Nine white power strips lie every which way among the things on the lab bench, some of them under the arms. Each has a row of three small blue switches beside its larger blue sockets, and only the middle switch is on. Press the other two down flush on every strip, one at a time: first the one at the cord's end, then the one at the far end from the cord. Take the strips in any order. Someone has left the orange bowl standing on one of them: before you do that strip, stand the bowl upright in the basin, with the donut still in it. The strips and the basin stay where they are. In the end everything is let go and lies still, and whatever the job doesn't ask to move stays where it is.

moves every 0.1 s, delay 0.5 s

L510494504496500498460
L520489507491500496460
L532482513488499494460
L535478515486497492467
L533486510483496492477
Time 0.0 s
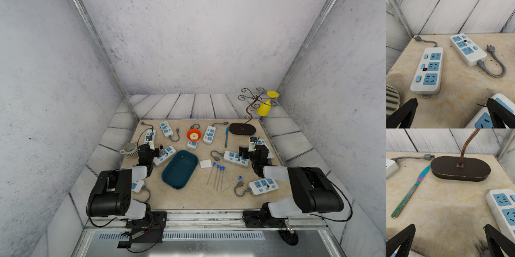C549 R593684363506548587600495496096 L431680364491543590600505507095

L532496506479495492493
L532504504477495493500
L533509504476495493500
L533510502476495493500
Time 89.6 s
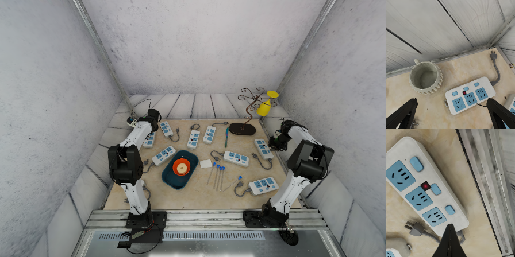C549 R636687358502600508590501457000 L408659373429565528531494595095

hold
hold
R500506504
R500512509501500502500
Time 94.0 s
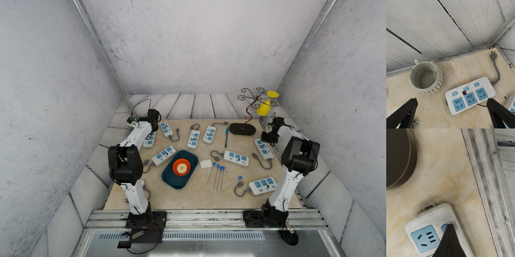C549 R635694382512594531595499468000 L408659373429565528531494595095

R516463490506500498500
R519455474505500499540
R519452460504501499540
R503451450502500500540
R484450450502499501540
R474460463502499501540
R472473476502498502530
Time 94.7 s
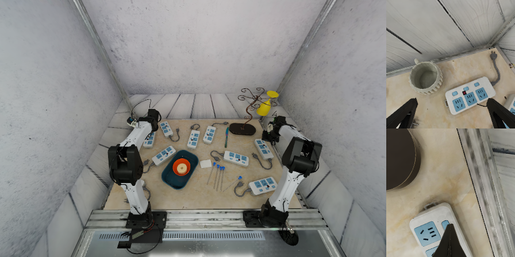C549 R637689382513593534595498469007 L408659373429565528531494595095

R476485486501499502514
R480493488500500502505
R484492488
R488489490502502502500
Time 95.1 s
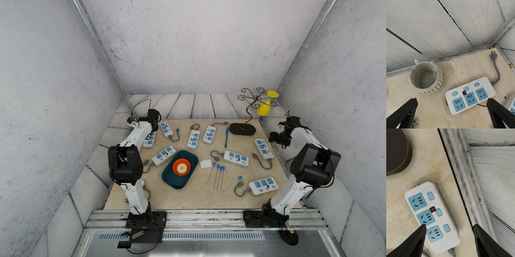C549 R640676367516592535594497466074 L408659373429565528531494595095

R490487493502502501500
R490488494502502501500
R488490493502502501500
R487489493502502501500
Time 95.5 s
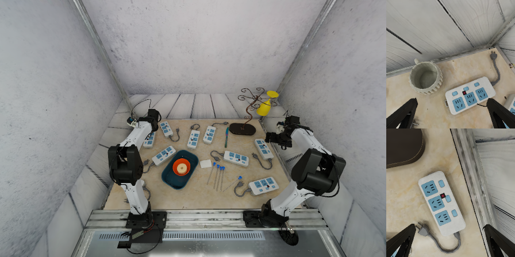C549 R633672364514593535595497470095 L408659373429565528531494595095

R490489493502503501500
R494489494503503501500
R497491494502503501500
R497491494502503500500
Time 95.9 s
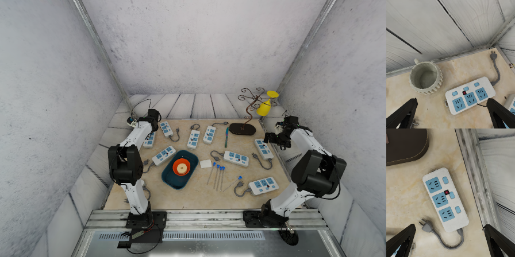C549 R631672363513593535595498470095 L408659373429565528531494595095

R498491495502503500500
R498491495502502500500
R498492497
R498495498
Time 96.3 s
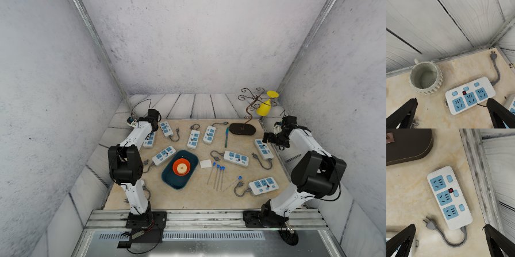C549 R629671362513593535595498470095 L408659373429565528531494595095

hold
R499502499
R499502499
hold
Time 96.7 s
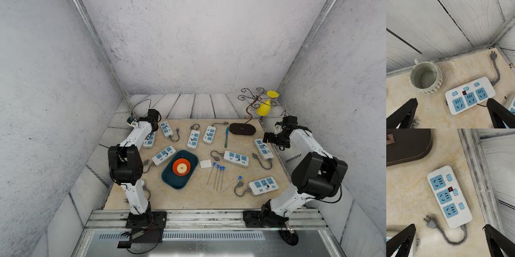C549 R628669361513592536595498469095 L408659373429565528531494595095

hold
hold
hold
hold
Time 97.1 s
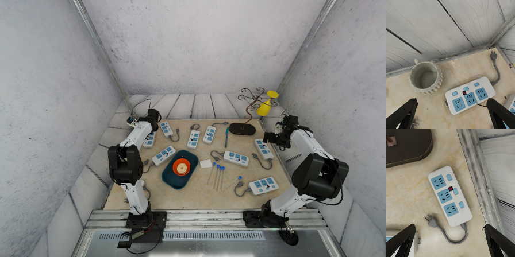C549 R628668361514592536595499468095 L408659373429565528531494595095

hold
hold
hold
hold
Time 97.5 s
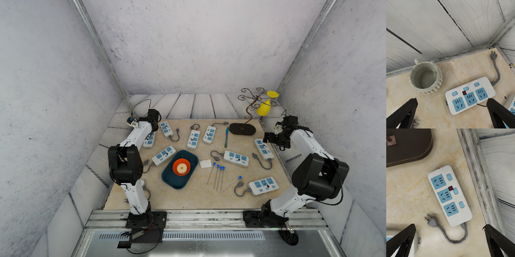C549 R628669361513592536595499468095 L408659373429565528531494595095

hold
hold
hold
hold
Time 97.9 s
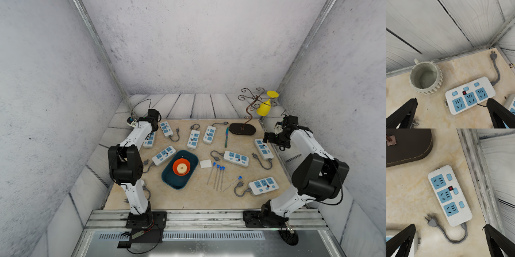C549 R628669361513592536595499468095 L408659373429565528531494595095

hold
hold
hold
hold
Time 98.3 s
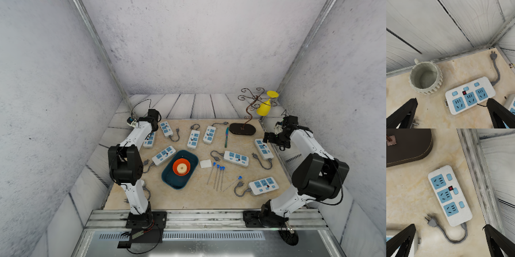C549 R628669361513592536595499468095 L408659373429565528531494595095

done
